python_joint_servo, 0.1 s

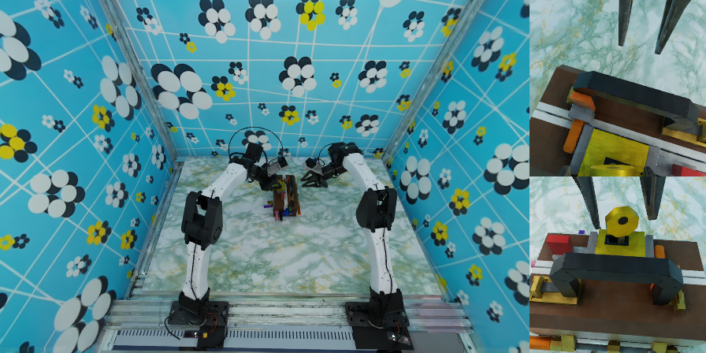R joints 9 144 138 -82 -57 -87, 469 -90 146, -7 84 -53, 100 9 1, 28. L joints -22 122 108 -43 34 41, 461 25 157, 20 -68 -70, -96 -29 1, 44. Camera -118 69 883, 64 1 -77, 1 -100 -1
right.servo_j([0.155, 2.507, 2.410, -1.428, -0.989, -1.520])
right.gripper.move(0.028)
left.servo_j([-0.376, 2.129, 1.878, -0.747, 0.595, 0.718])
left.gripper.move(0.044)

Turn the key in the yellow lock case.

right.gripper.move(0.029)
left.servo_j([-0.384, 2.128, 1.866, -0.724, 0.602, 0.704])
